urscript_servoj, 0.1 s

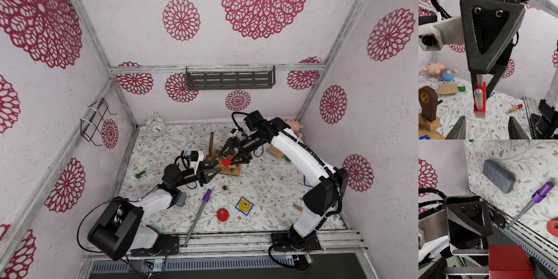R joints 28 101 104 -72 -50 35, 266 -12 289, -16 78 -61, -3 -62 -78, 73. L joints -29 78 25 62 46 -21, 243 29 264, 24 -96 12, -95 -21 23, 40. Camera -133 65 891, 64 -1 -77, -3 -100 -1
servoj([0.4948, 1.7621, 1.8092, -1.2585, -0.8731, 0.6195]) # right
rq_move(64) # right
servoj([-0.5084, 1.3642, 0.4380, 1.0882, 0.8014, -0.3677]) # left
rq_move(151) # left

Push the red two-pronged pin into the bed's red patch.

rq_move(171) # right
servoj([-0.5440, 1.4113, 0.4892, 1.0759, 0.7491, -0.3433]) # left
